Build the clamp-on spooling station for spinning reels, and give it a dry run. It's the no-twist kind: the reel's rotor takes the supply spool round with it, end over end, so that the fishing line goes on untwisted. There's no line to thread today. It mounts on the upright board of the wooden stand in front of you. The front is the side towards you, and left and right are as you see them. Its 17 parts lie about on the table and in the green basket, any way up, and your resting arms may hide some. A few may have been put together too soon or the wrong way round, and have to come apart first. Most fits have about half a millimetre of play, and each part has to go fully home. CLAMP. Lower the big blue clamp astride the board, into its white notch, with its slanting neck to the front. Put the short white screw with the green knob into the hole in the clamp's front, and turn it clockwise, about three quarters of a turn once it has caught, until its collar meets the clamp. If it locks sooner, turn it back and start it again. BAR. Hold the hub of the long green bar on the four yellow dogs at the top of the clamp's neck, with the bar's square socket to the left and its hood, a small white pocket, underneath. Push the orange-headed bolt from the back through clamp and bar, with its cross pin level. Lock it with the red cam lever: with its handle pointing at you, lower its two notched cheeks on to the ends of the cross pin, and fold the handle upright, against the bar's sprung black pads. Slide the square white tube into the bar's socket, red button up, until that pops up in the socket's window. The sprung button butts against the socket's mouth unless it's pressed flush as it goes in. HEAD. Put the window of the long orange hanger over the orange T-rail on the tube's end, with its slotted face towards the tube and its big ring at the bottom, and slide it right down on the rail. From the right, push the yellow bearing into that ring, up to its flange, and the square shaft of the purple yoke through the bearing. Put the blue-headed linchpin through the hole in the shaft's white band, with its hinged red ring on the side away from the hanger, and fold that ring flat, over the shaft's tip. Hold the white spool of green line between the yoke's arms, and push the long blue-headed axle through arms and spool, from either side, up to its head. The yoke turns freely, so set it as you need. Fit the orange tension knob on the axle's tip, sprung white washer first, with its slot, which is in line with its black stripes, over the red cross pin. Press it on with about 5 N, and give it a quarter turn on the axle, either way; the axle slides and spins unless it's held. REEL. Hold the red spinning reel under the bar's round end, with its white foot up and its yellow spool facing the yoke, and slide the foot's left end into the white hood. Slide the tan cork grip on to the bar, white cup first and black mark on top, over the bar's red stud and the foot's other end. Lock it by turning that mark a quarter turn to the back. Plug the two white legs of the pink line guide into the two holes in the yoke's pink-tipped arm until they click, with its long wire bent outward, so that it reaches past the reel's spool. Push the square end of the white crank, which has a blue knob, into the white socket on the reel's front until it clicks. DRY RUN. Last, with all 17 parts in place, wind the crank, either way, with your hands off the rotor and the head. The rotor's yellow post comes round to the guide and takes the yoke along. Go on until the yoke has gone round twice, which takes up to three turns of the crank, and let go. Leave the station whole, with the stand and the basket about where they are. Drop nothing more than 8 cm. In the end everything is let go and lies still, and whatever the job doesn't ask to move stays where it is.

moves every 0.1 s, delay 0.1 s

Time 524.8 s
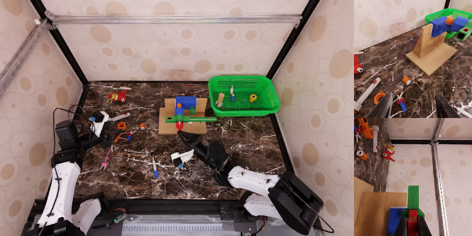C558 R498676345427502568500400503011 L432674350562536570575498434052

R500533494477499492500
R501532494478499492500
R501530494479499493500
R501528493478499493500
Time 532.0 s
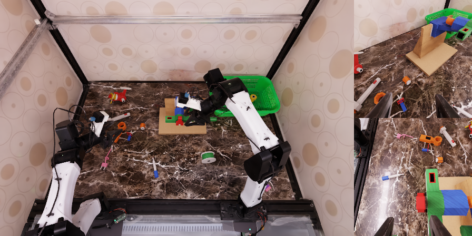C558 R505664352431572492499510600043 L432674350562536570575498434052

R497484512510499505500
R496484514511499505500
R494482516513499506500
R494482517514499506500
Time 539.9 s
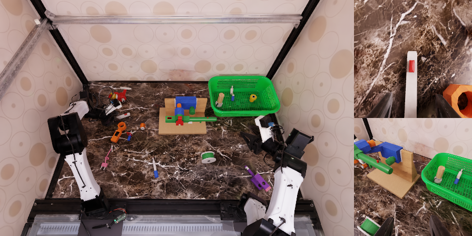C558 R567671346447536577583502556043 L414725393560575529544500410052

L507505503499499499500
L506504502
L504503505
L502501507501500500500
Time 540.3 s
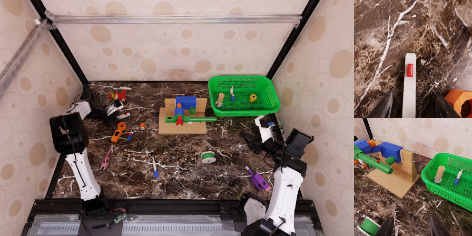C558 R567671346447536577583502556043 L415727393560575529545499411052

L501499507
L501497507
L501497506
L501497506
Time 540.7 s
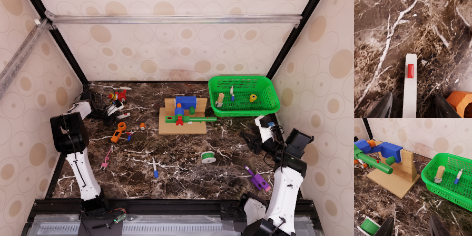C558 R567671346447536577583502556043 L415727394560575529545499411052

L501497506
L501497506
L500497504
L500497503
L499497502
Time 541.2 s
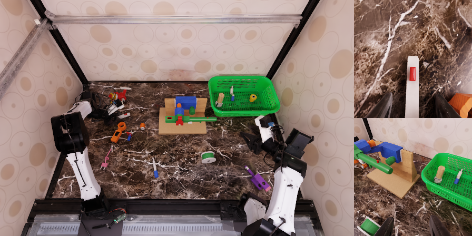C558 R567671346447536577583502556043 L416727395560575529544499410052

L499498502
hold
hold
hold
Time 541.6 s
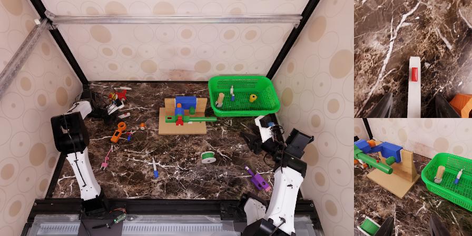C558 R567671346447536577583502556043 L416727395560575530545500411052

L500499500500500500460
L500499500500500500460
L500499500500500500467
L500500500500500500487
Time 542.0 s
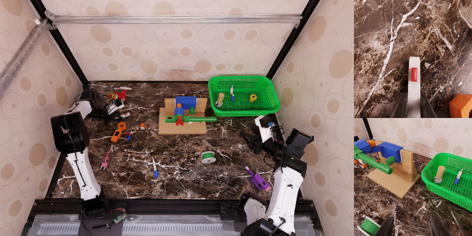C558 R567671346447536577583502556043 L416727395560575530545500411014

L500500500500500500488
L500499500500500500488
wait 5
L497489498
L494479497
L493474495
L493471492500500499490
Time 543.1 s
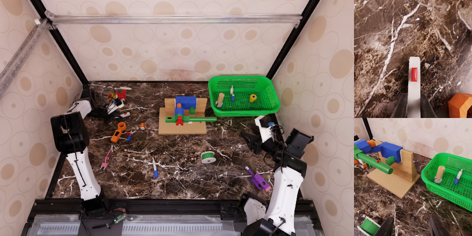C558 R567671346447536577583502556043 L415726395560575529545499411014

L501464488501503499490
L509454487502505499490
L520450482503507499490
L527452476503509498490
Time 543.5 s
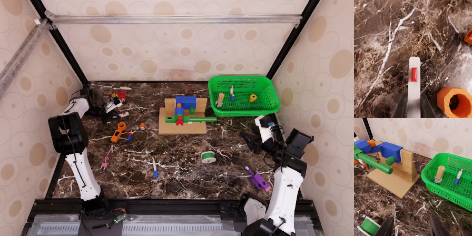C558 R567671346447536577583502556043 L416718392560575526544496410014

L532459472502509497490
L538462464500511496490
L542461459499512496490
L546455458500513496490
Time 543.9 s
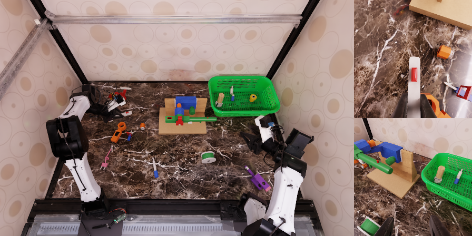C558 R567671346447536577583502556043 L424709386562575522536497407014

L549451457501513496490
L549451458500513496490
L547454457499512496490
L546453461500511496490
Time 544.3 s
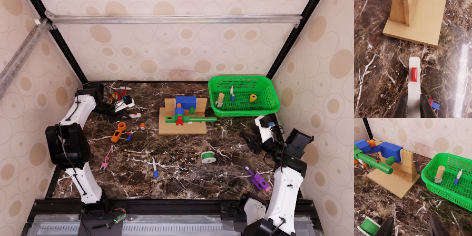C558 R567671346447536577583502556043 L439696376565575514523498403014

L546449465501511496490
L546448469503510495490
L546449472504509495490
L538460475503507496490
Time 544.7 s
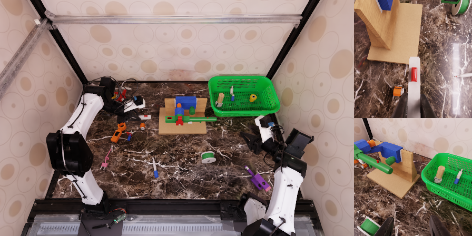C558 R567671346447536577583502556043 L454684367567574507510500401014

L529470481502505496490
L520478486502503497490
L514482490502501497490
L511485492502501498490
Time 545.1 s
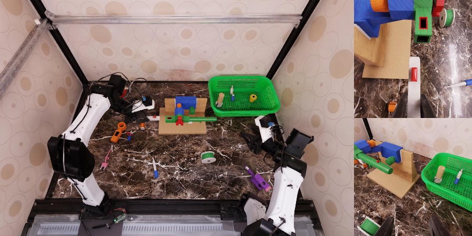C558 R567671346447536577583502556043 L464678363568573503504501400014

L510488493
L509490494
L507493496502500499490
L507495496
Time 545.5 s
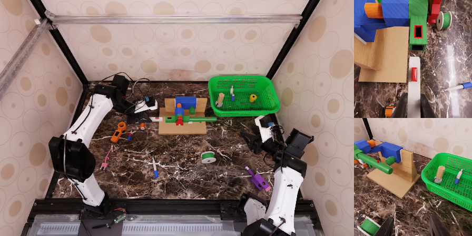C558 R567671346447536577583502556043 L467678361568573501503499400014

L506496496
L504496496
L501496496
L499496496
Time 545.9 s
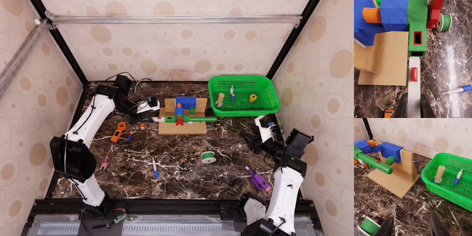C558 R567671346447536577583502556043 L469678361568573501503499400014

L499496496
L499495496
L499494497
L500495498
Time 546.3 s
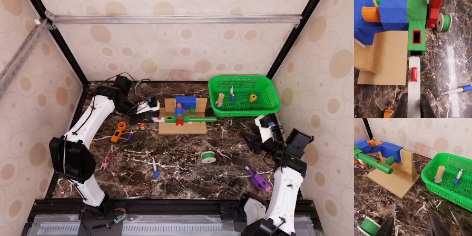C558 R567671346447536577583502556043 L469678361569573502503500400014

L500498499
hold
hold
hold
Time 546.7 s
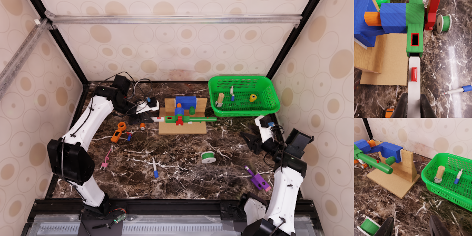C558 R567671346447536577583502556043 L469676360569572503503502400014

L502502500498501500490
L503503500
L504503501
L505503502
L505503503
L505503504
L505503505
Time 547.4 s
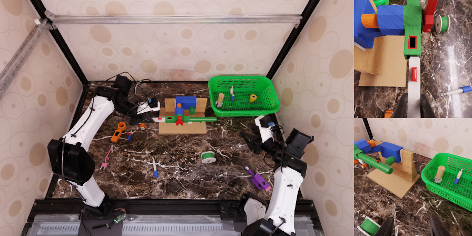C558 R567671346447536577583502556043 L470676360569572502502501400014

L505504505
L505503505
L505503504
L505503504
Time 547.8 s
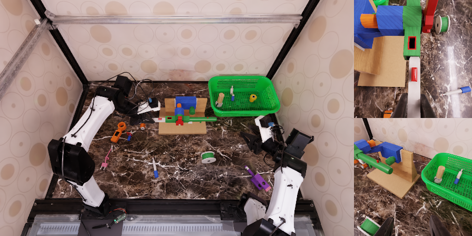C558 R567671346447536577583502556043 L470677359569573502503500400014

L505503504
L505502504
L505502504
L500500500
hold
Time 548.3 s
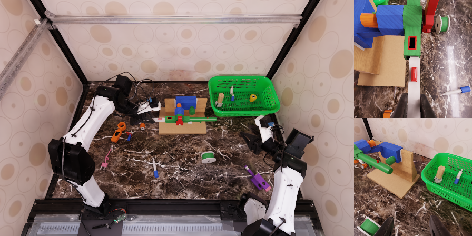C558 R567671346447536577583502556043 L470677360568573502503500400014

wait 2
L498501500
L495503500501500497490
L495503500501500497490
L497502501501501497490
L499497503501501497490
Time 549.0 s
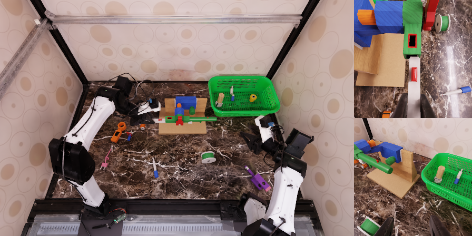C558 R567671346447536577583502556043 L470678360569573502503499400014

L500496503501501497490
L501495504501500497490
L502495503
L504494503
L504494503
L505494503
L505494503502500498490
L505494504
L505494504
L505495504
L505495504
L505495504
L505495504
L505496503
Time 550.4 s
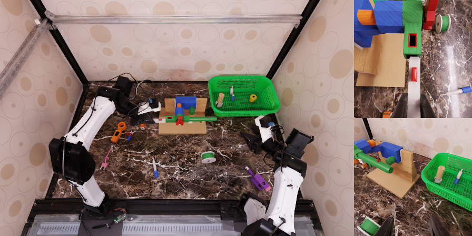C558 R567671346447536577583502556043 L470678360569573502503500400014

L504496503
L504496504
L500500500500500500490
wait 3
L493500497498499501490
L488501495497499501490
L484501494496498502490
L484501493496498502490
L489499495497499501490
L494498497499500500490
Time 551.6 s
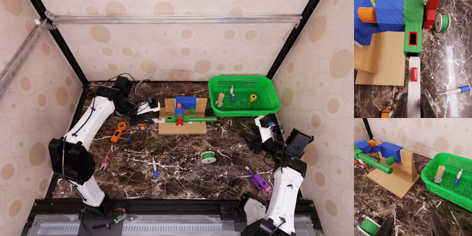C558 R567671346447536577583502556043 L469678360568573501504498400014

L497497498500501499490
L499497500
L500496502501501498490
L501497502
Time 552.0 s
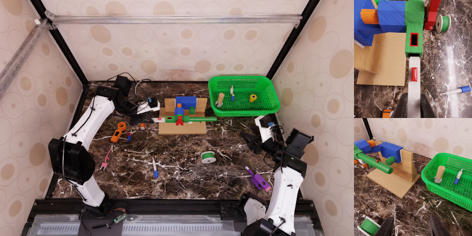C558 R567671346447536577583502556043 L469677360569573502504500400014

hold
L498500498
L498500498
L498500498
L498500498
L498500498
L498500498
L498500498
L498500498
L498500498
L499500497
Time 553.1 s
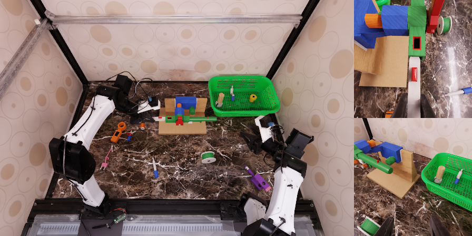C558 R567671346447536577583502556043 L470677361569572502503500400014

L499500498
hold
hold
hold
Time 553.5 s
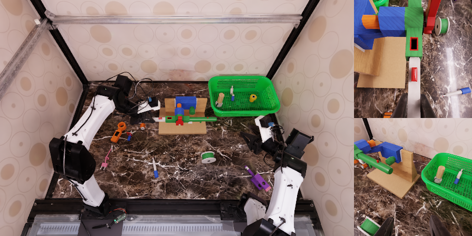C558 R567671346447536577583502556043 L470677360570571501502499400014

hold
L501500502502499500490
L503501503504499500490
L504502502503500501490
L504503500503500501490
L502502500
L501501501
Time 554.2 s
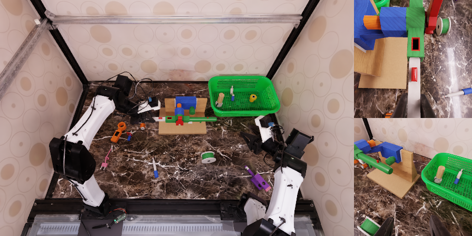C558 R567671346447536577583502556043 L470677361570571502502501400014

hold
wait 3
L503500501502499501506
L506499501
L507499501
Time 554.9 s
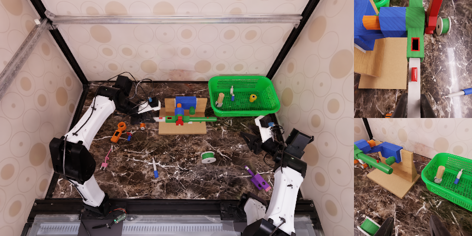C558 R567671346447536577583502556043 L471677361570571502502501400014

L509499501
L507499500
L504499500
hold
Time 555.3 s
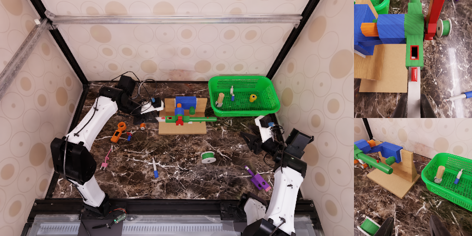C558 R567671346447536577583502556043 L474677361570571503501502400014

hold
hold
hold
L499500497499500501490
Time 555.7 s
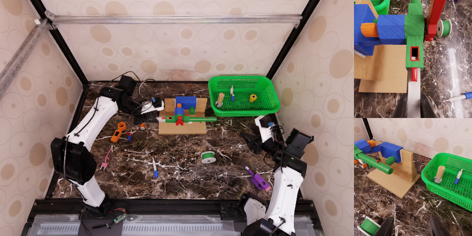C558 R567671346447536577583502556043 L474677361570571503502502400014

L498501494497500501490
L497500494497500501536
L497500494497500501536
L496500491496501501525
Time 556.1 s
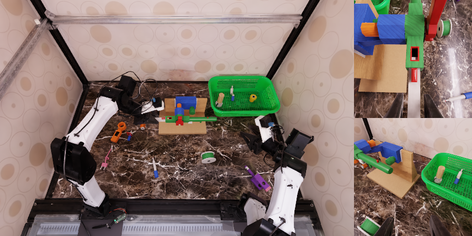C558 R567671346447536577583502556043 L474677361570572503502502400036

L495500488495502502500
L490492489496501501500
L486484493498501500500
L485479496
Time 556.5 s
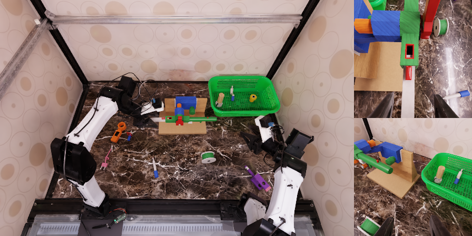C558 R567671346447536577583502556043 L473677358569573500502498400049

L484477499501501498500
L487484499501501498500
L491490500501502498500
L494493501
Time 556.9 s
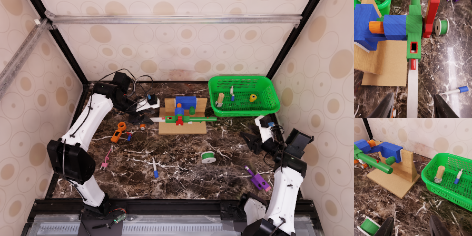C558 R567671346447536577583502556043 L469672360569572503503501400049

L496493500
L497496499
L498499498
L498499498
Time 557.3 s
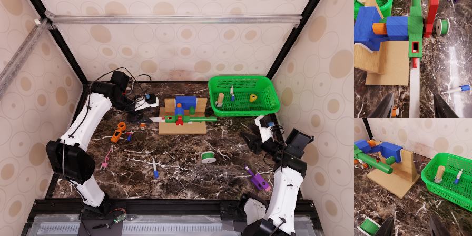C558 R567671346447536577583502556043 L469671361569572504502503400049

L498499498
L498499498
hold
hold
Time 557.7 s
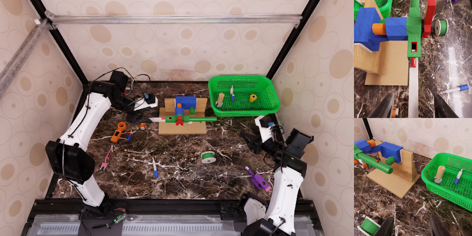C558 R567671346447536577583502556043 L468670360570571503502503400049

L501503500
L501503501
hold
hold
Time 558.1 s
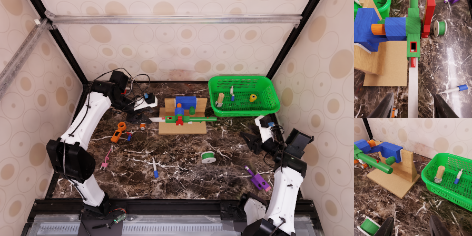C558 R567671346447536577583502556043 L468670360570571502501501400049

hold
hold
L501500502507497502500
L503500504512495503500
L502498500515494503500
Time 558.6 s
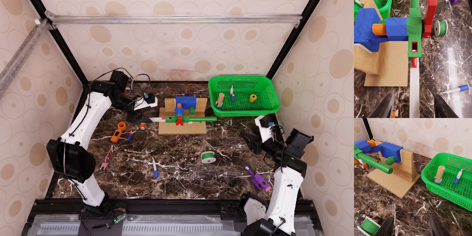C558 R567671346447536577583502556043 L468671361570571503502503400049

L501491499517494503500
L499486500519493503500
L498487501519492503500
L497487500520490503500
